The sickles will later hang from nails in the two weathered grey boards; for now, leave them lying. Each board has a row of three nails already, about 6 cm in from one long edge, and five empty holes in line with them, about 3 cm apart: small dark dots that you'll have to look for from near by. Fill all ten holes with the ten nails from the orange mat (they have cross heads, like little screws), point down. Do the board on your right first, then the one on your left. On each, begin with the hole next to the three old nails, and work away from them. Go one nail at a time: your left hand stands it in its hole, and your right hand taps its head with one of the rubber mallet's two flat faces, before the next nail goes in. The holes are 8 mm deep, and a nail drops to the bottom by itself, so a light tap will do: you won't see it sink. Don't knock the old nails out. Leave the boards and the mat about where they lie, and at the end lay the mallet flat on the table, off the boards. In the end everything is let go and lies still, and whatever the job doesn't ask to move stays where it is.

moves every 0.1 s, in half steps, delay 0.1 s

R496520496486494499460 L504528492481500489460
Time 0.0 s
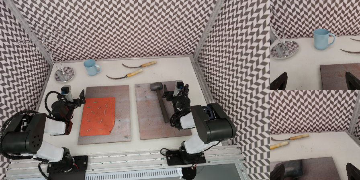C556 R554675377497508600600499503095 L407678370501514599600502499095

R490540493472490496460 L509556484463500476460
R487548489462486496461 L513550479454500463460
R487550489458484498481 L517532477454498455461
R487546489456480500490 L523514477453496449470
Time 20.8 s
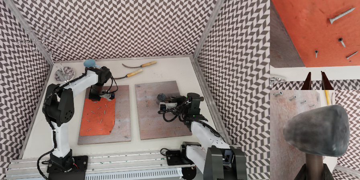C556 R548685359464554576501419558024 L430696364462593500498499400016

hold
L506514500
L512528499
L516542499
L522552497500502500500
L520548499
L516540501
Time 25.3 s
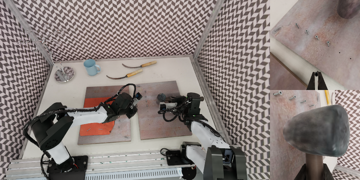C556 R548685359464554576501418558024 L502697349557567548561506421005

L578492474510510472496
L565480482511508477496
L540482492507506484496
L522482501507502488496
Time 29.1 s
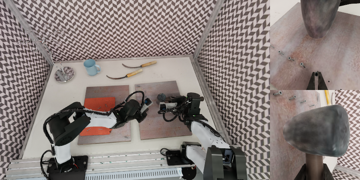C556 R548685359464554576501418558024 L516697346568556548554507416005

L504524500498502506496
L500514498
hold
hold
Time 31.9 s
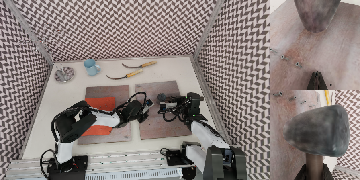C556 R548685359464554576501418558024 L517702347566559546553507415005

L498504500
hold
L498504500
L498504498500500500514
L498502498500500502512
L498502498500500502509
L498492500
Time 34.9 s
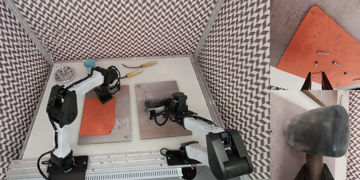C556 R528690354447559561486423562024 L442696357476596487562505422016

R564458496518524499490 L468498466471508512500
R601508488500540496490 L482496469479506509500
R623544479486548495490 L485500473481504509500
R606556472482542497490 L487502475484504507500
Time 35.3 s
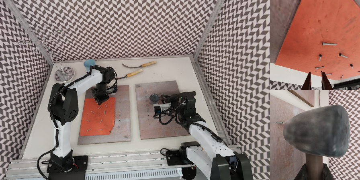C556 R541679357457547577496414551024 L440695356473595483560503420016

R582550472482534499490 L487502477484502507500
R541540476486518499490 L489502479486502507500
R517536479486510499490 L493500484490502505500
R507534480488506499490 L497498490
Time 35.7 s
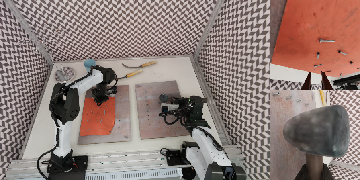C556 R550681355468550581503415553024 L439696353470593477559499419016

R505534480488504499490 L498498496
R507532482490504499490
R505532482490504499490
R505528484490504499490
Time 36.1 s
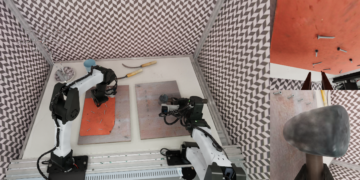C556 R550683354469551580503416555024 L438696353469592476559499419016

R503518490492502500490
R502506496
hold
hold
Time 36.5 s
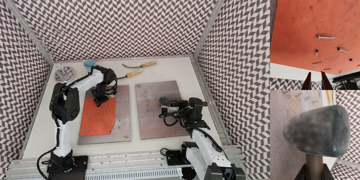C556 R551685353469554578503418558024 L438695353469592476559499419016

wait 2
L506516504
L512530507
L518542509
L519546511502502498500
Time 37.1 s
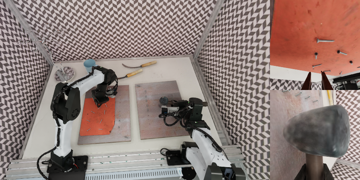C556 R551686353470554578503419558024 L439699353468592475558498419016

L516538509
L512528509
L506520504
L502518500
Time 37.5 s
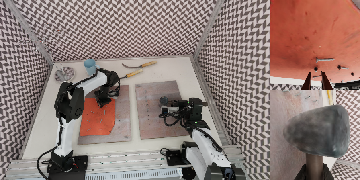C556 R551686353470554578503419558024 L441703355469592477557499418016

L502516498
L500512496
L500512494
L498510494
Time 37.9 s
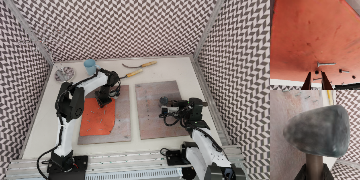C556 R551686353470554578503419558024 L442704355469593478557499418016

L498510492
L498508494
L500504496
hold
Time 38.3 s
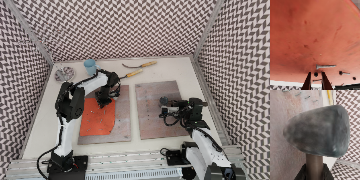C556 R551686353470554578503419558024 L441704355469592477557499418016

hold
L500502498502500500484
L500502500500500500484
hold
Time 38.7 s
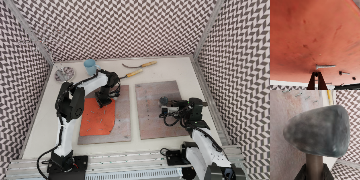C556 R551685353469554578503419558024 L441704354468592477557500418005

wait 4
L511480511508496494496
L521458521517492491496
L563434526537492476496
L603410530560492461496
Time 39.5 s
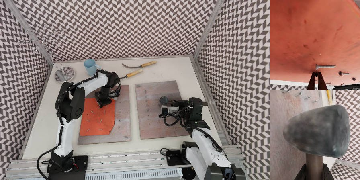C556 R551685353469554578503418558024 L443704355470593479559501419005

L639392522575496446496
L657390515580496436496
L660408513576496428496
L655424517572496424496
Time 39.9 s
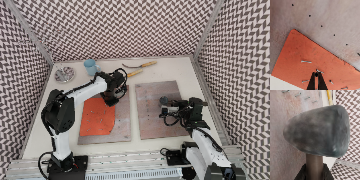C556 R551685353469554578503418558024 L463692353495599513560514421005

L651432516567498420496
L655424519565500413496
L653420523559502411496
L651414522555504411496
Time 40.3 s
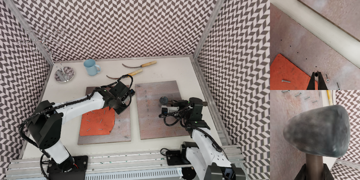C556 R551685353469554578503418558024 L481692348526590535562513423005

L639420522549506415496
L629424517545506416496
L616444502536510428496
L611464492529512440496
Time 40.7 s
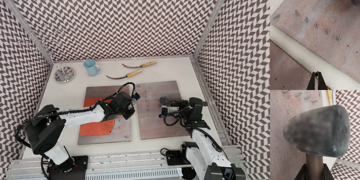C556 R551685353469554578503418558024 L496692346552572546562505422005

L601490480520516457496
L592508471516516471496
L574502474513514479496
L561494481511512483496
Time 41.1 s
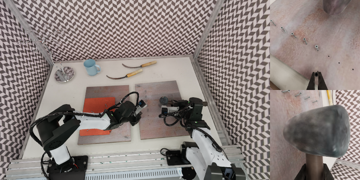C556 R551685353469554578503418558024 L508700339564564543555501417005

L540484494509506486496
L526484501507502488496
L516484503504502492496
L514484503504502494496
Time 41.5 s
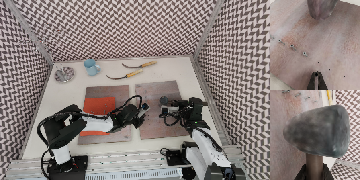C556 R551685353469554578503418558024 L512700338567561543553501415005

L514484503504502494496
L514484503504502494496
L514484503504502494496
L512484503504500494496
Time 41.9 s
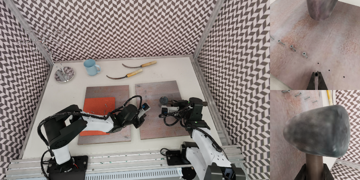C556 R551685353469554578503418558024 L512700338567560543553501415005

L510484505
L508486506
L506486508
L504490506
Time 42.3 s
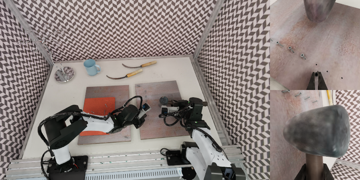C556 R551685353469554578503418558024 L513699338568559543552501415005

L504490506
L502492506
L502494504
L500498504
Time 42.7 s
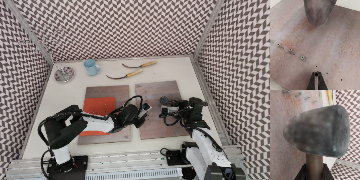C556 R551685353469554578503418558024 L514698338569558543552501415005

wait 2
L506502506496498498496
L513504511494496496496
L517508511494496498496
L518512509494496500496
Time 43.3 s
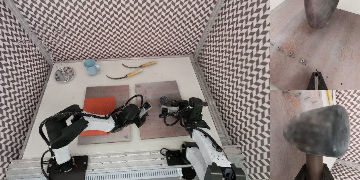C556 R551685353469554578503418558024 L516698339570557544553499415005

L510514507
L502512502
L496514500
L494514498
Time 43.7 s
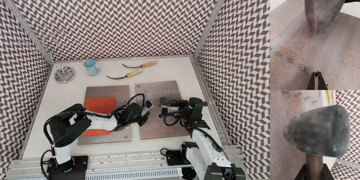C556 R551685353469554578503418558024 L518698341570557544554498416005

L494514498
L496514498
L496512498
L496508498
L496504498
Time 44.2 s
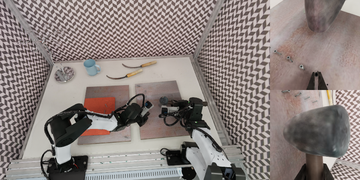C556 R551685353469554578503418558024 L517699340569558543554498416005

hold
hold
hold
hold
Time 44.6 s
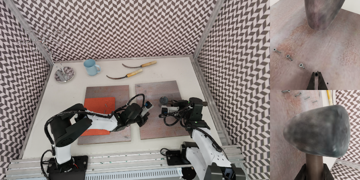C556 R551685353469554578503418558024 L517700340569559543554498416005

hold
L500502500
L502504500
L502506502
L502508502
L502508502
L502510500500500502496
L502512500
L502514500
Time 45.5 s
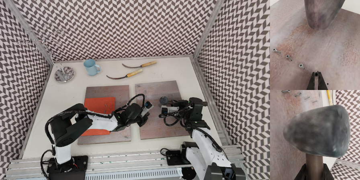C556 R551685353469554578503418558024 L517700340569558543554498416005

L500516500
L498516500
L500514500
L500514502
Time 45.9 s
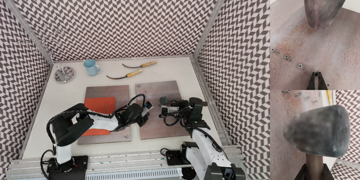C556 R551685353469554578503418558024 L518701340569559543554498416005

L500514502
L500510502
L500506500
L500506500
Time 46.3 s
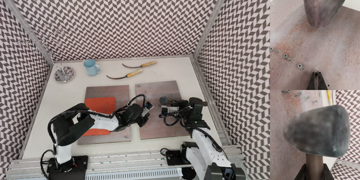C556 R551685353469554578503418558024 L518702341568559543554498416005

L502506500
L500506500
L500506500
L500506500
L500506500
L500506500
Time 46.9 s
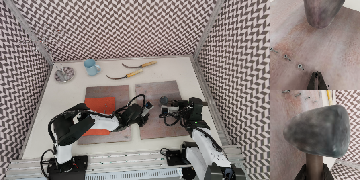C556 R551685353469554578503418558024 L518702341569559543554498416005

L498506500
L498504500
L498504500
L496504500498500504514
L498504500498500504512
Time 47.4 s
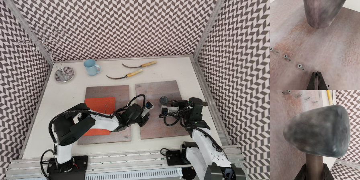C556 R551685353469554578503418558024 L518702341569558543554498416007

L496504498498500504509
L500492500
L502486502
L502486502
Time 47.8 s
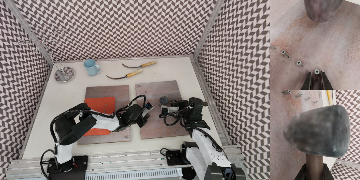C556 R551685353469554578503418558024 L517705340567561542555498416016

L502486500
L504486500
L490464495
L479442489
L451430485492494508500
L427436482483490519500
R476500495500492500490 L405462481470484534500
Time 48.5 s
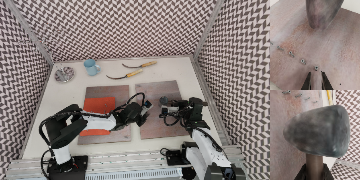C556 R551685353469554578503418558024 L513693339566562542555497417016

R453500489500482500490 L389488482461478546500
R419500479500468500490 L377502481455474552500
R397500470500460500490 L367510475449474555500
R404500467500462500490 L351516470443470559500
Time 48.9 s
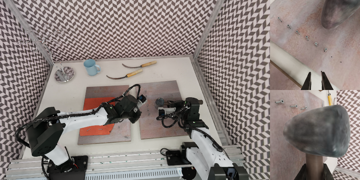C556 R540685350458554573495418558024 L499688338548580536565496424016

R420500469500468498490 L342516465437468561500
R459524480490484495490 L334522457433466560500
R485550487478494493490 L330524451427464560500
R503570490470502490490 L331538445421464560500
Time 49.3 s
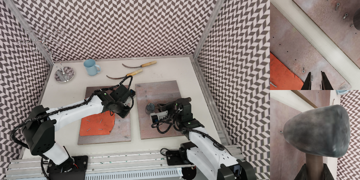C556 R530688346448557563485421559024 L477686339520596520579496439016

R507576486468504490490 L333548439417464557500
R507548490480502493490 L345550435417468551500
R507538486486502493490 L359542434421470546500
R507492488506502498490 L395528442436478535500
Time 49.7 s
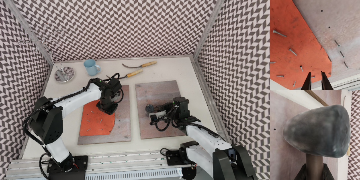C556 R529693347448563558485426566024 L454693337494599487590499457016

R504446496526502501490 L423518448449484525500
R532442502528510502490 L456506456463492514500
R560460505522518499490 L476500465473498509500
R594506503502530494490 L490500469480500505500
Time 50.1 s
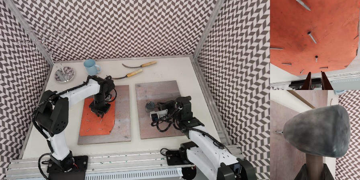C556 R533681349450550570489416553024 L445695334487595471593501463016

R608532496492534494490 L491500473484500505500
R587538487490524495490 L491504473484500505500
R561536481490514497490 L491504473484500503500
R521532479492502500490 L493502478486500503500
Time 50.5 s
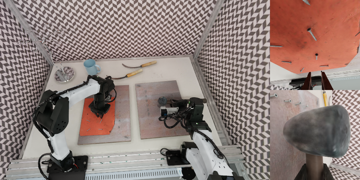C556 R551681352468551579499416554024 L445695332486594468593501463016

R499528480492496500490 L495500484490500501500
R489526481494492500490 L497500490
R489526483494494502490 L498500496
R491524485494494502490
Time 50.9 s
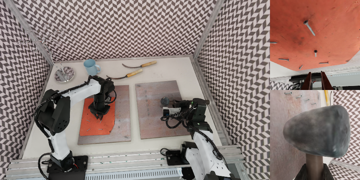C556 R552682351467552579498416554024 L444695330486592464593500463016

R491524485494496502490
R493520488494496502490
R496512492
R498506496
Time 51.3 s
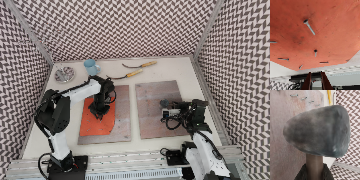C556 R551684349466554577498418557024 L444695330486592464593500463016

hold
hold
hold
hold
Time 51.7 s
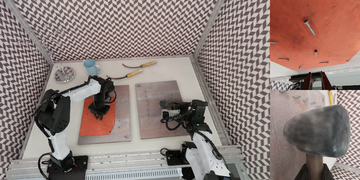C556 R550685349465554577497418557024 L444695330486592464593500463016

hold
L502516504
L501530510
L503544514
L505550516502498500500
L505542514
L505532512
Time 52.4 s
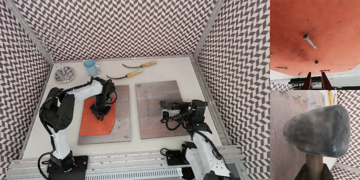C556 R550685349465554577497418557024 L445702332485591462593500464016

L503522510
L502516506
L500512504
L500510502
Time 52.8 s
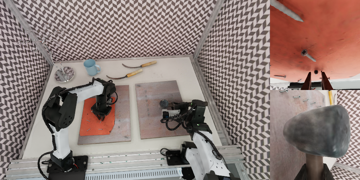C556 R550685349465554577497418557024 L445704333486592464593500464016

L500508502
L500506500
L498504500
hold
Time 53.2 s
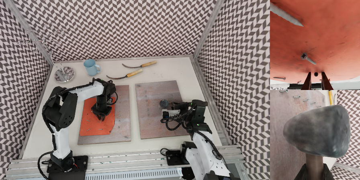C556 R550685349465554577497418557024 L445705333486592464593500464016

hold
L500502500502500500484
L500502500502500500484
hold
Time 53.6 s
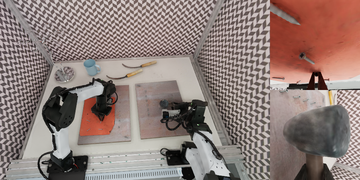C556 R550685349465554577497418557024 L445705332487592463593499464005

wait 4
L505478510506500498496
L513456519512500495496
L552432531535510482496
L590410543558520469496
L625398549577530454496
L646404548581534448496
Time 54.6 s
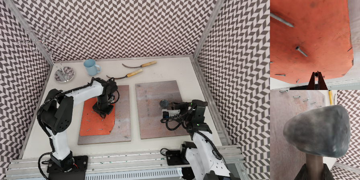C556 R550685349465554577497418557024 L455696336495599484590497456005

L646424544579534444496
L648438548579532442496
L646438546580532438496
L653426551582532434496
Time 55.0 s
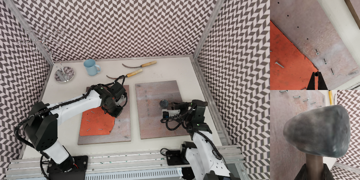C556 R550685349465554577497418557024 L473691336518597514579494439005

L653420551580532430496
L649418550578530430496
L638424544572526432496
L630424539568524434496
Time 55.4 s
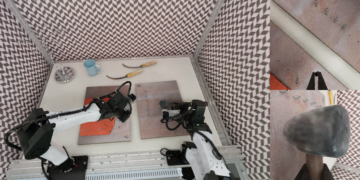C556 R550685349465554576497418557024 L490691338545582535567495426005

L621444525557524441496
L613470512547522451496
L603498488534524464496
L596508469524524473496
